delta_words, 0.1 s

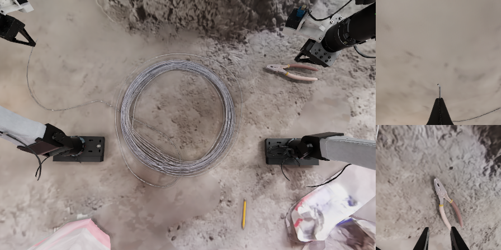R 328 408 240, -3 98 19, 53 -14 83, 29. L -562 466 327, 2 100 -4, 92 -4 -38, 1. Camera 559, -2 100 8, 100 2 0

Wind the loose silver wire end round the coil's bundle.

R right 0 open 1 L right 37 up 5 away 6 tipaway 1 cw 7 tipleft 1 close 1
